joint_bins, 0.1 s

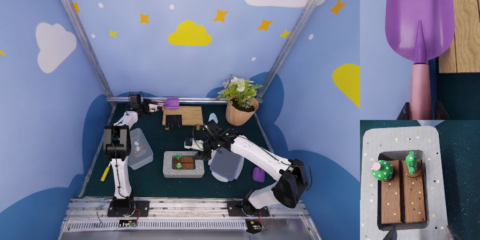R joints 38 86 70 -49 -25 -43, 230 -32 164, 4 56 -83, 100 -6 1, 47. L joints 0 125 97 -1 35 92, 597 204 163, 70 -58 -41, -50 0 -86, 23. Camera -121 65 880, 63 -2 -78, -1 -100 2

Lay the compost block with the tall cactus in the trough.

119 122 124 125 128 127 129 128 128 128 128 128 128 34
